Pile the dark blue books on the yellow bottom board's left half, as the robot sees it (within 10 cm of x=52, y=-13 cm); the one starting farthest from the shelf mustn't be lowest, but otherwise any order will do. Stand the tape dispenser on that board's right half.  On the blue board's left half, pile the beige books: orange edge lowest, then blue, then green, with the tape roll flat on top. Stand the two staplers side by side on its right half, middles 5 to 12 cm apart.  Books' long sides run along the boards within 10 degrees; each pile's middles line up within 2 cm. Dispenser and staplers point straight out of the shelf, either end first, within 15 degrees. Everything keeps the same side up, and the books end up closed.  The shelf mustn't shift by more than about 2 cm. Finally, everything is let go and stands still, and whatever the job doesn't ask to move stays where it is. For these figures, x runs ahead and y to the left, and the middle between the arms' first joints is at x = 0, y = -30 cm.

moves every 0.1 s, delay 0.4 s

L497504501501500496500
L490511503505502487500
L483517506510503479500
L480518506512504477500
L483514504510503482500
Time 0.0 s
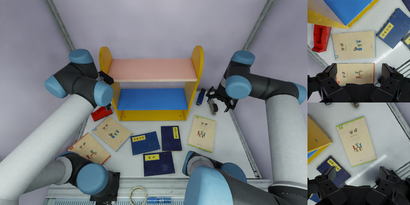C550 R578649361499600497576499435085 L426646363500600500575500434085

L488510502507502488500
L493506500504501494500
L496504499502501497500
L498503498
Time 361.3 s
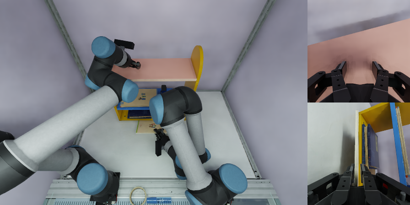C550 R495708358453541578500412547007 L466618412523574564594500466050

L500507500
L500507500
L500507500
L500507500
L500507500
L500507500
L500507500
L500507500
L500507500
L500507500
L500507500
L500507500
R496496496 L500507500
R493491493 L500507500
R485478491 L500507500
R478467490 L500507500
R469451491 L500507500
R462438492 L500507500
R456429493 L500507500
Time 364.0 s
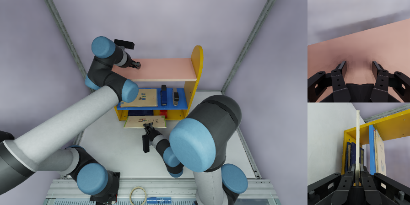C550 R477681354453542578500412548007 L466618412523574564594500466050

R485472498 L500507500
R492484499 L500507500
R496490500 L500507500
R498493500 L500507500
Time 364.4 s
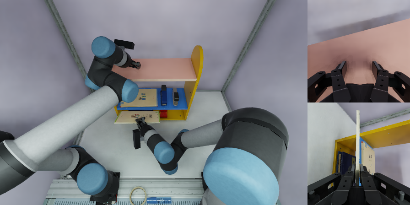C550 R468666353453542578500412548007 L466618412523574564594500466050

R499495500 L500507500
R499497500 L500507500
L500507500
L500507500
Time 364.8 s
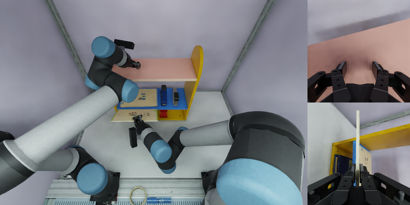C550 R466662353453542578500412547007 L466618412523574564594500466050

L500507500
L500507500
R501501506 L500507500
R501502512 L500507500
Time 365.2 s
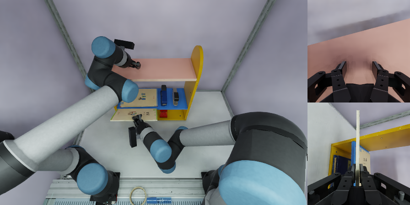C550 R466661353453542578500412547007 L466618412523574564594500466050

R501503518 L500507500
R500503522 L500507500
R500503524501500500493 L500507500
R500503525 L500507500
R500503523 L500507500
R500503523 L500507500
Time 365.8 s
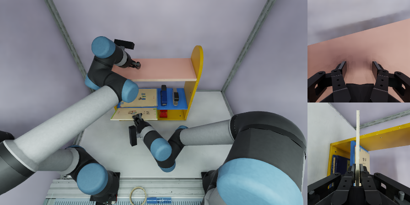C550 R466661356453541578500412547007 L466618412523574564594500466050

R500504524 L500507500
R500504524 L500507500
R500504525501500500493 L500507500
R500504526 L500507500
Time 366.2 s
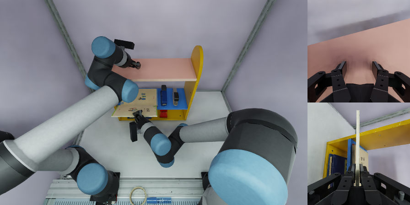C550 R466662361453541578501411546007 L466618412523574564594500466050

R500503526 L500507500
R500503523 L500507500
R500503523 L500507500
R500503523 L500507500
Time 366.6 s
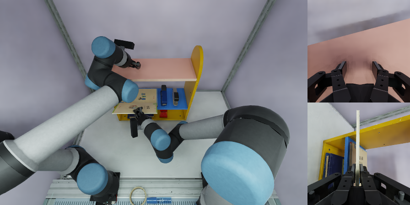C550 R466662367453540579501411546007 L466618412523574564594500466050

R500504524501499500493 L500507500
R500504525 L500507500
R500504526 L500507500
R500504526 L500507500
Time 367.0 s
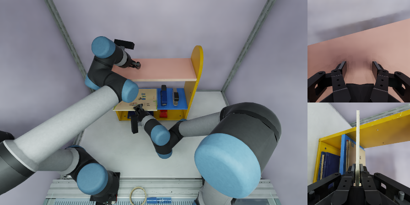C550 R466662372453540579501411545007 L466618412523574564594500466050

R500503523 L500507500
R500503523 L500507500
R500503523 L500507500
R500504524 L500507500
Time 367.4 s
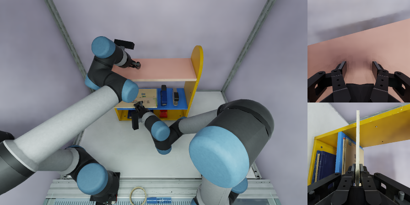C550 R466663378452539579501410544007 L466618412523574564594500466050

R501505525501500499493 L500507500
R501505526 L500507500
R501505526 L500507500
R500504523 L500507500
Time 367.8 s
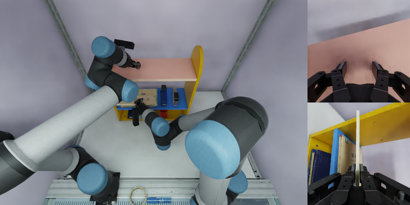C550 R466663383452538579501410544007 L466618412523574564594500466050

R500504523 L500507500
R500504524 L500507500
R500504525500499500493 L500507500
R500505525 L500507500
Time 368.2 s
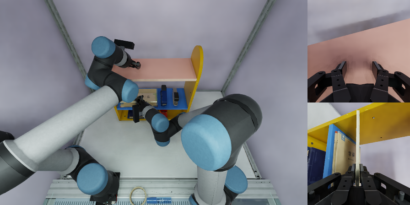C550 R466664389452538579500410543007 L466618412523574564594500466050

R500505526 L500507500
R501505526501500500493 L500507500
R501505523 L500507500
R501508517 L500507500
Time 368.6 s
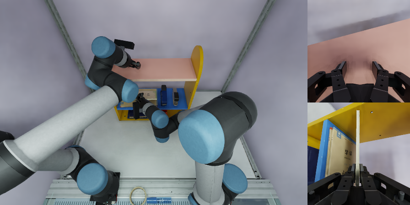C550 R466664395452537579500410543007 L466618412523574564594500466050

R500511511 L500507500
R500517505498500500518 L500507500
R500521501495500500518 L500507500
R500519499495500500518 L500507500
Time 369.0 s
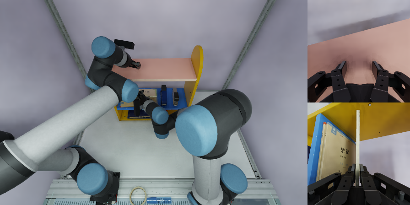C550 R466664400452537579500409542007 L466618412523574564594500466050

R500521498494500500521 L500507500
R501524497494500499517 L500507500
R501522497494500499500 L500507500
R501522493495500499500 L500507500
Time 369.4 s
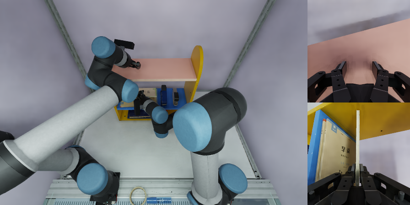C550 R466667401452538579501410543011 L466618412523574564594500466050

R502522490495500499500 L500507500
R502518484496500499500 L500507500
R501514480497500499500 L500507500
R501510478 L500507500
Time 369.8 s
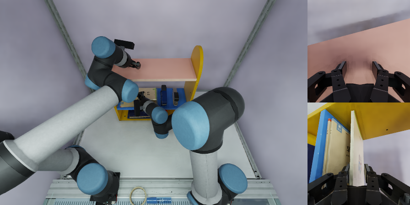C550 R465671401452541578501412547028 L466618412523574564594500466050

R501507476 L500507500
R501504475 L500507500
R501503476 L500507500
R501497474 L500507500
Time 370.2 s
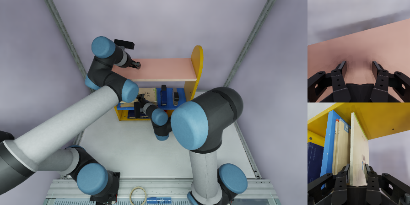C550 R466675397452543576500413549028 L466618412523574564594500466050

R501492473 L500507500
R501473465499500500540 L500507500
R501456458499500500540 L500507500
R501461465499500500540 L500507500
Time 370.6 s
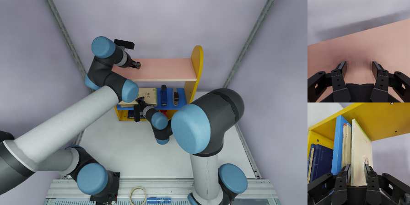C550 R466675392452543576500413549028 L466618412523574564594500466050

R501470474499500500540 L500507500
R502484484499500500540 L500507500
R502493491499500500534 L500507500
R502499495499500499520 L500507500
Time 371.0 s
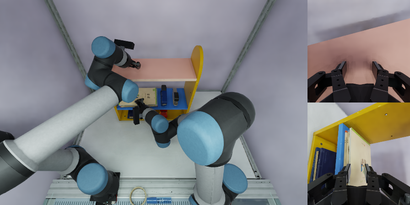C550 R465668384452543576500413550036 L466618412523574564594500466050

R501501497499500499515 L500507500
R501502498500500499511 L500507500
R501502499 L500507500
L500507500
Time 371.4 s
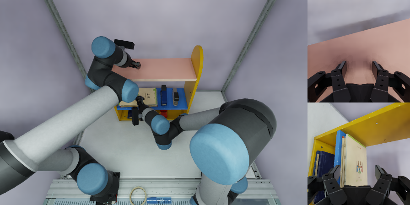C550 R466663381452543576501413550072 L466618412523574564594500466050

L500507500
L500507500
L500507500
L500507500
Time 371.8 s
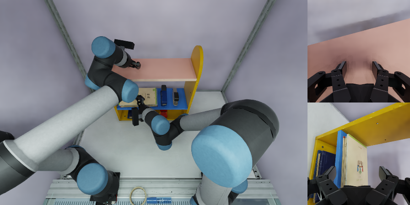C550 R466663380452544576500413550083 L466618412523574564594500466050

R497506494497498500500 L500507500
R492521476492494500500 L500507500
R485542447483488500500 L500507500
R480564411472481500500 L500507500
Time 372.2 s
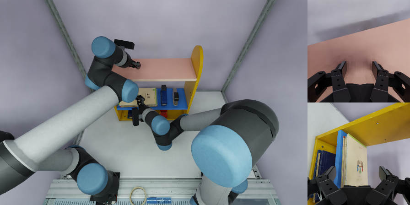C550 R466663380452543576500413550083 L466618412523574564594500466050

R481582373461476501500 L500507500
R486567390467480501500 L500507500
R493572365460478500500 L500507500
R498551398470485500500 L500507500
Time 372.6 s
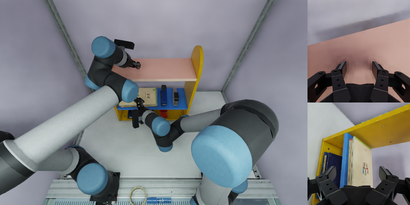C550 R464670373448550569497418557083 L466618412523574564594500466050

R506556373463483499500 L500507500
R507540402471488499500 L500507500
R516544377463486498500 L500507500
R526542361458485497500 L500507500
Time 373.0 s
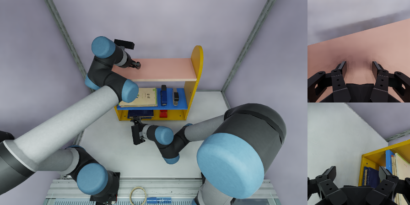C550 R460688344437566540484438577083 L466618412523574564594500466050

R523532386466488498500 L500507500
R529528381464489497500 L500507500
R530520393467491497500 L500507500
R527514411472493497500 L500507500
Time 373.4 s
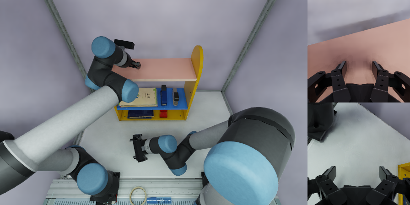C550 R462699317435575513474462589083 L466618412523574564594500466050

R520508437480496498500 L500507500
R513504461487498499500 L500507500
R507501479493499499500 L500507500
R503500490497499500500 L500507500
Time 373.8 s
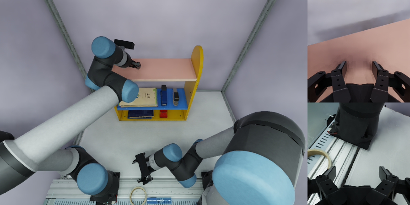C550 R469706289437576485465489593083 L466618412523574564594500466050

R501500495 L500507500
R501499498 L500507500
R500499499 L500507500
L500507500
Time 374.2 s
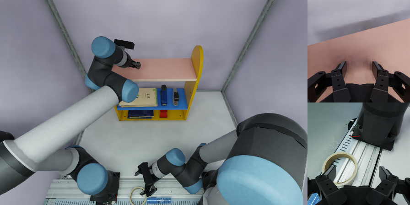C550 R472707280438574476463499593083 L466618412523574564594500466050

L500507500
L500507500
L500507500
R497505500500501500472 L500507500
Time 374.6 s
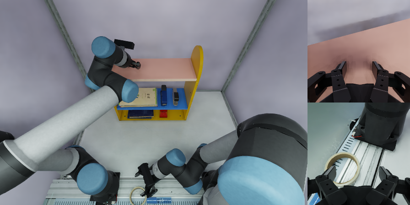C550 R472707279438574475463500593083 L466618412523574564594500466050

R495509499500501500472 L500507500
R493513499500500500472 L500507500
R492514499 L500507500
R492514499500500500464 L500507500
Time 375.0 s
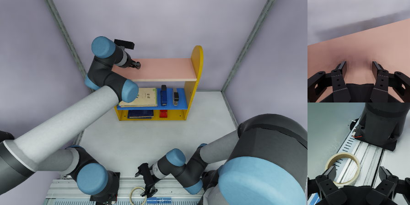C550 R472707279438574475463500593083 L466618412523574564594500466050

R492514499500500500478 L500507500
R492513499500500500485 L500507500
R493512499500500500485 L500507500
R494511499500500500492 L500507500
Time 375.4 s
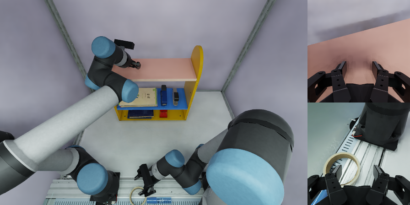C550 R470710279438574475463500593055 L466618412523574564594500466050

R494510499 L500507500
R495509500 L500507500
R495508500 L500507500
R496508500 L500507500
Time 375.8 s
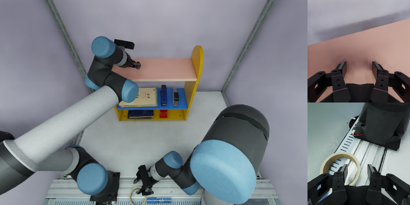C550 R469713278438574475463500593040 L466618412523574564594500466050

R496507500 L500507500
R497507500 L500507500
R497506500 L500507500
R497506500 L500507500
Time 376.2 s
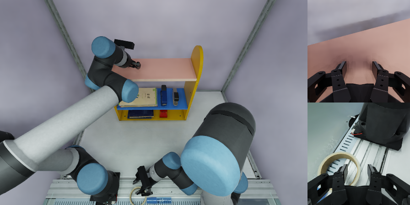C550 R468715278438574475463500593040 L466618412523574564594500466050

R497505500 L500507500
R497505501 L500507500
R497505501 L500507500
R497505501 L500507500
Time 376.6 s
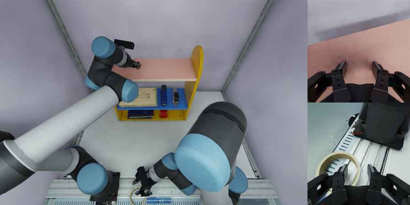C550 R467716277438574475463500593040 L466618412523574564594500466050

R497505500 L500507500
R498505500 L500507500
R498505500 L500507500
R498505500 L500507500
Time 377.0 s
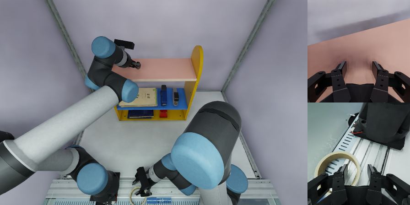C550 R467717277438574475463500593040 L466618412523574564594500466050

R498505501 L500507500
R498504501 L500507500
R498503501500501500460 L500507500
R498502501500501500460 L500507500
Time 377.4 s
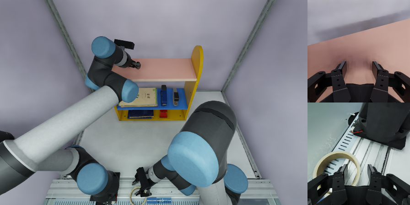C550 R467718277438574475463500593040 L466618412523574564594500466050

R498502501500500500460 L500507500
R499501501 L500507500
R499501500500500500468 L500507500
R500501500500500500482 L500507500
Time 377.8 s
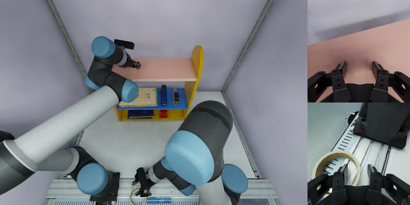C550 R466719277438574475463500593040 L466618412523574564594500466050

R500501500501500499488 L500507500
R500501500500500499488 L500507500
R500501501500500499488 L500507500
L500507500
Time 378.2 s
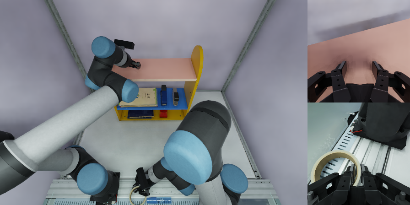C550 R466719277437574475463500593012 L466618412523574564594500466050

L500507500
L500507500
L500507500
L500507500
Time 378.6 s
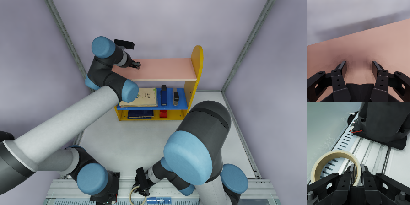C550 R466719277438574475463500593012 L466618412523574564594500466050

L500507500
L500507500
L500507500
L500507500
L500507500
L500507500
L500507500
R501495501 L500505500
R501489502 L500503500
R501483503500501500490 L500502499
R501478504 L500500499
R501476505500502500490 L500498499
R501475504 L501496499
R502477503 L501496499
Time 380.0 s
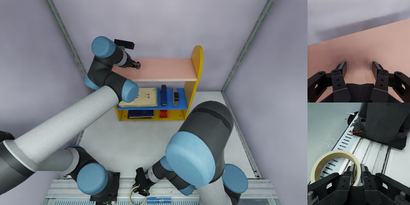C550 R466718277438574475463500593012 L466618412523574563594500466050

R502469518500507500490 L495477490
R503460532500513500490 L489458480
R503461536500514500490 L489459481
R503466534500513500490 L491467485
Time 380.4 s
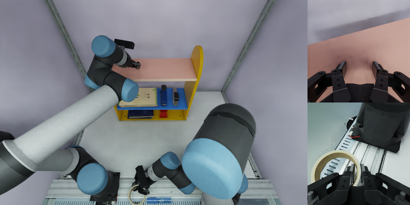C550 R466713278438574476464500593012 L466618412523575563594501465050

R503472529500511500490 L494478491
R503477524501509500490 L497487496
R503480522501508500490 L499492499
R502481521501508500490 L500495500
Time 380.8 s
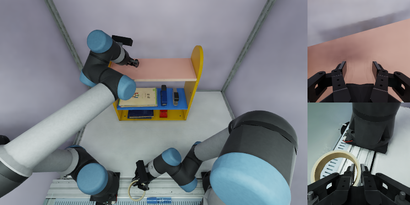C550 R466704285436574481472501596012 L464610408523575562594501465050

R502482520500508500490 L500496500
R502482520500508500490 L500498501
R502482520500507500490
R502482520500507500490
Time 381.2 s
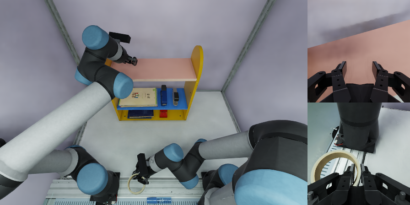C550 R467699291435574486480500598012 L463608407523575562594500465050

R502482520500507500490
R502482520500507500490
R502482519500507500490
R502483518500507501490
